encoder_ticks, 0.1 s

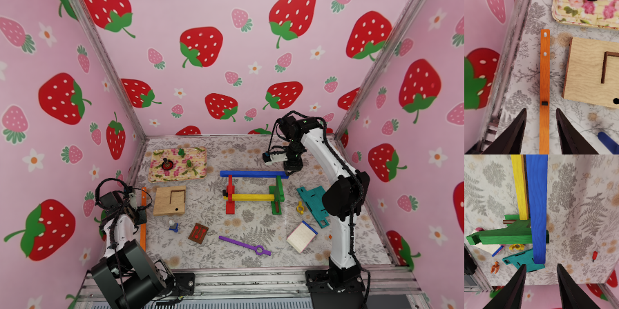R joints 19 123 127 -93 -1 -69, 386 -172 182, 0 3 -100, 100 -4 0, 47. L joints 37 71 37 -28 10 22, 240 454 75, 47 14 -87, 23 -97 -4, 45. Camera -107 71 893, 63 -1 -78, -2 -100 0
2262,3451,3498,986,2034,1258,47,2474,2854,2464,1732,2157,2301,45

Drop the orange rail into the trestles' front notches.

2262,3451,3497,980,2034,1257,48,2475,2862,2463,1738,2173,2304,45
